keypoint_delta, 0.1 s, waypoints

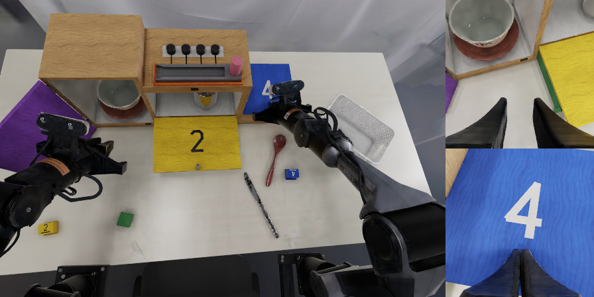R 204 604 329, -14 73 67, 98 0 20, 0. L -219 498 157, 15 77 62, 97 0 -23, 21. Camera 707, 8 95 30, 100 -9 0

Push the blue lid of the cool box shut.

R501506497496507492505507494 L497499500496499501505499499
